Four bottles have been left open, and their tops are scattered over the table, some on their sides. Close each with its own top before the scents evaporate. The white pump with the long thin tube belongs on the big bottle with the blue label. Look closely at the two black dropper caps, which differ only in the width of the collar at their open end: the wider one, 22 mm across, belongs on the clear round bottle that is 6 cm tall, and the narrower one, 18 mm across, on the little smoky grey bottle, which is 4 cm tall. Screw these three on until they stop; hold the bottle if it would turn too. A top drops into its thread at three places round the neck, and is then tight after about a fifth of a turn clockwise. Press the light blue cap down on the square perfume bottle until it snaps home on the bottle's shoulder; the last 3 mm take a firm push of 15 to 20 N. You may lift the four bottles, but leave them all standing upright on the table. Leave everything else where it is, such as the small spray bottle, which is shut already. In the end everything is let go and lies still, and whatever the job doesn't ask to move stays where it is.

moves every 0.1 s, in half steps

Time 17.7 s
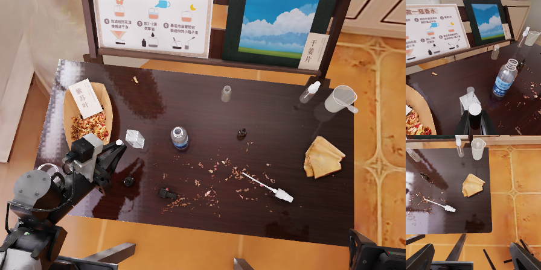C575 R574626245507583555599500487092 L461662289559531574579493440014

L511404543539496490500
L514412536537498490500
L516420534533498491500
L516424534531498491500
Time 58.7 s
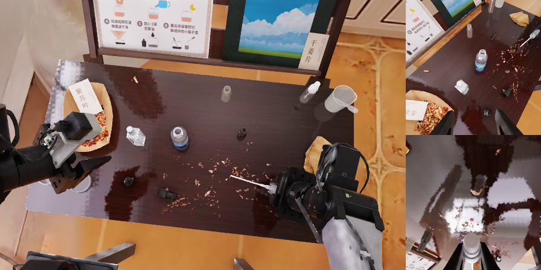C575 R543677267469593522474514404020 L458639282562569538554499416050

R478444526535456476500
R477440532537456476500
R478442536539456475500
R490456528528470483500
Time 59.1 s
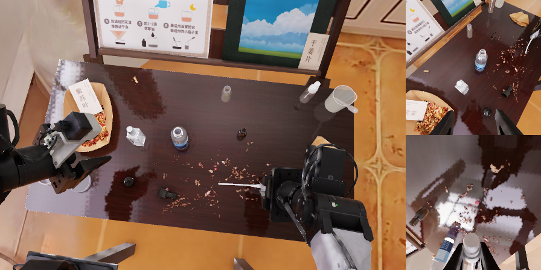C575 R538673268470592525496525403020 L458639282562569538554499416050

R502468522518484489500
R509476517511494492500
R508482511507498495500
R506484509504500497500
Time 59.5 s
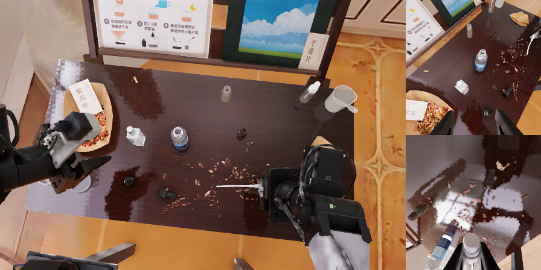C575 R537672268470592526500527404020 L458639282562569538554499416050

R506484509
R506484511
R508484511505498495500
R508484511505498495500
R506484511505498495500
R506484511505498495500
R508484511505498495500
R508484511506500497500
R508484511505500495500
R506484511505498495500
R506484511505498495500
R508484511505498495500
R508484511505500495500
R510474521513496492500
R511464533522494488500
R501452540532482483500
R489442544539470479500
R480434548545462476500
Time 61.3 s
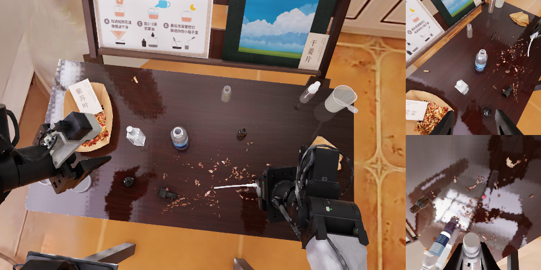C575 R535670269471591528509532406020 L458639282562569538554499416050

R478430552549460476500
R479428554549458476500
R477426557551458475500
R475422557553458475500
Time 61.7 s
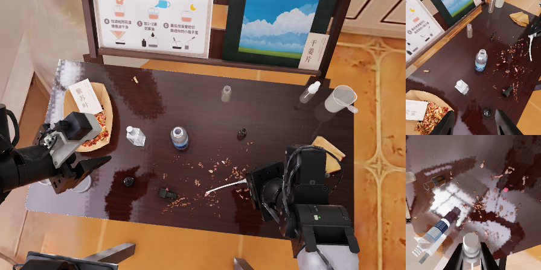C575 R530666272470589535530543415020 L458639282562569538554499416050

R475420559555458475500
R475416559557460474500
R474414561557460476500
R472412561559460476500
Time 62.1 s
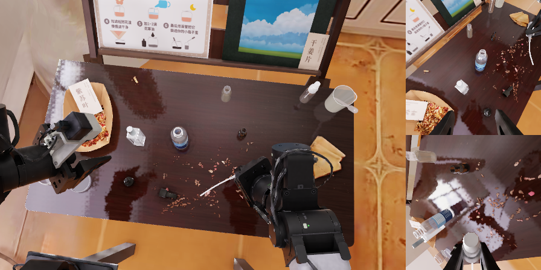C575 R524662275469585542550552431020 L458639282562569538554499416050

R472408561561460476500
R470406562561460476500
R470402562563460475500
R468400562563462477500
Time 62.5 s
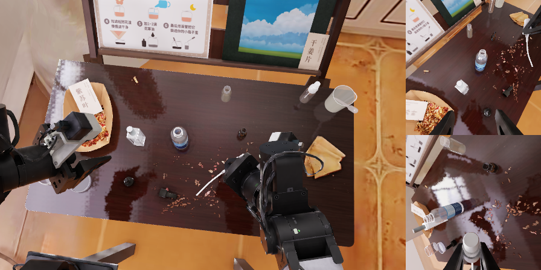C575 R518657279467581549567556452020 L458639282562569538554499416050

R468398562565462477500
R465396560565464477500
R466392562567464477500
R465388560567464479500
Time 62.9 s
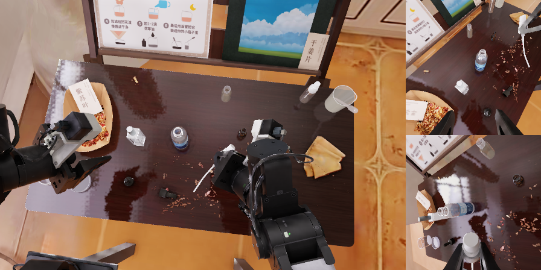C575 R513653282463575555580556476020 L458639282562569538554499416050

R465386560569464478500
R463386561570466480500
R459386559570466480500
R459384559570466480500
